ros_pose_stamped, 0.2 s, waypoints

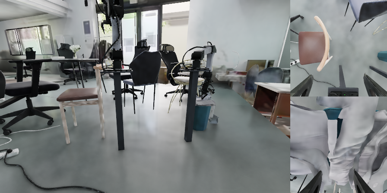R 243 -555 349, 17 13 -98, -97 18 -14, 56. L 278 356 961, 47 0 -88, 2 -100 1, 92. Camera -1016 303 745, 95 -18 -27, -19 -98 0
right_pose: {position: {x: 0.2429, y: -0.5545, z: 0.3488}, orientation: {x: -0.639, y: 0.762, z: -0.005, w: 0.106}}
right_gripper: {position: 0.0555}
left_pose: {position: {x: 0.2782, y: 0.3558, z: 0.9610}, orientation: {x: 0.970, y: 0.009, z: 0.243, w: 0.001}}
left_gripper: {position: 0.0918}

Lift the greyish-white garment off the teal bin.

right_pose: {position: {x: 0.2440, y: -0.5561, z: 0.3361}, orientation: {x: -0.636, y: 0.764, z: -0.008, w: 0.108}}
right_gripper: {position: 0.0556}
left_pose: {position: {x: 0.2782, y: 0.3558, z: 0.9611}, orientation: {x: 0.970, y: 0.009, z: 0.243, w: 0.001}}
